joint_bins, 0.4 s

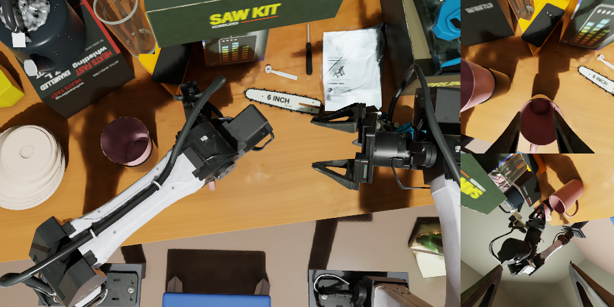R joints -2 82 74 -66 -70 55, 277 -151 286, 13 93 -33, -64 -18 -75, 91. L joints -49 109 98 -71 -30 -68, 322 65 170, 47 24 -85, 38 -92 -5, 42. Camera 109 -3 954, 22 1 -98, 3 -100 0

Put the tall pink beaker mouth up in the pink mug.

128 128 128 128 128 128 255 171 79 99 136 162 223 118
